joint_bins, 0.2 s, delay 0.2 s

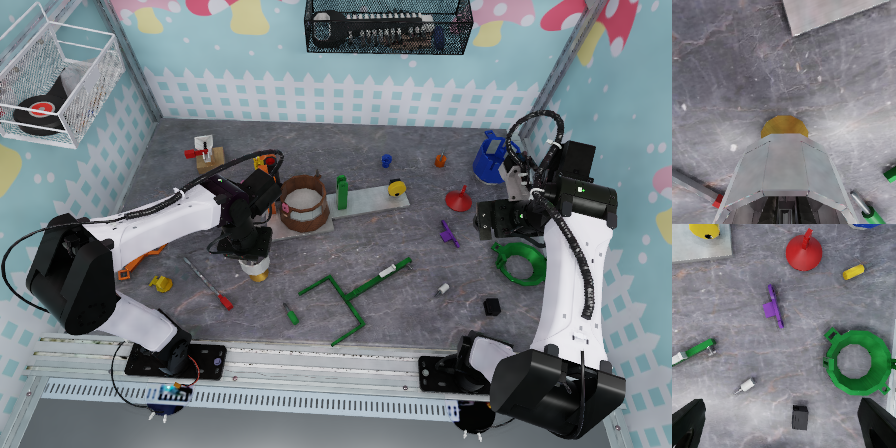R joints -16 61 70 -71 -12 -21, 238 -336 229, 49 7 -87, 14 -99 0, 93. L joints -35 82 58 -60 -3 -31, 213 165 87, 10 -1 -99, -7 -100 1, 10. Camera -198 -32 845, 56 2 -83, 5 -100 1

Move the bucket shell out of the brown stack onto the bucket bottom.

128 128 128 128 128 128 255 128 131 119 140 128 128 11
